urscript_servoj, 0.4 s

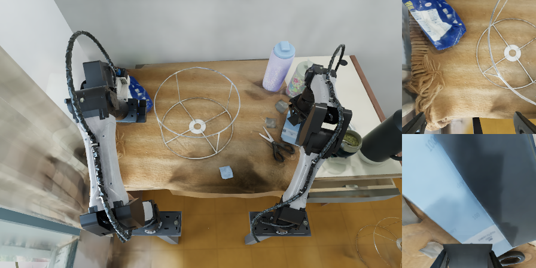R joints -16 129 111 -74 0 44, 412 -347 64, -4 1 -100, -86 -51 3, 42. L joints 12 77 99 -83 7 12, 278 270 311, 49 -2 -87, -3 -100 0, 93. Camera -127 36 914, 48 2 -88, 1 -100 -2
servoj([-0.2802, 2.2466, 1.9373, -1.2993, -0.0038, 0.7614]) # right
rq_move(140) # right
servoj([0.2167, 1.3395, 1.7230, -1.4559, 0.1211, 0.2081]) # left
rq_move(0) # left

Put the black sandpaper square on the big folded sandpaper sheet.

servoj([-0.2878, 2.2546, 1.8936, -1.2205, -0.0048, 0.6825]) # right
rq_move(149) # right
